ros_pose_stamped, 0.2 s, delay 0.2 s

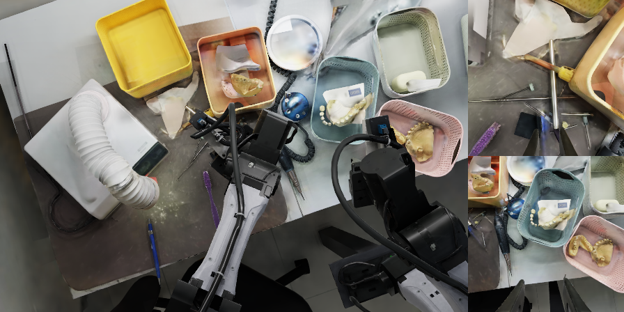R 235 -210 200, 49 -7 -87, -14 -99 0, 36. L 358 5 54, 43 19 -88, 50 -86 6, 18. Camera 270 16 1163, 5 -2 -100, -34 -94 0
right_pose: {position: {x: 0.2351, y: -0.2097, z: 0.2003}, orientation: {x: 0.964, y: -0.068, z: 0.257, w: 0.019}}
right_gripper: {position: 0.0360}
left_pose: {position: {x: 0.3576, y: 0.0051, z: 0.0545}, orientation: {x: -0.935, y: -0.258, z: -0.241, w: 0.036}}
left_gripper: {position: 0.0180}

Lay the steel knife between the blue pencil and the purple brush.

right_pose: {position: {x: 0.2350, y: -0.2098, z: 0.2003}, orientation: {x: 0.964, y: -0.069, z: 0.256, w: 0.020}}
right_gripper: {position: 0.0369}
left_pose: {position: {x: 0.3711, y: -0.0056, z: 0.0490}, orientation: {x: -0.927, y: -0.278, z: -0.248, w: 0.036}}
left_gripper: {position: 0.0170}
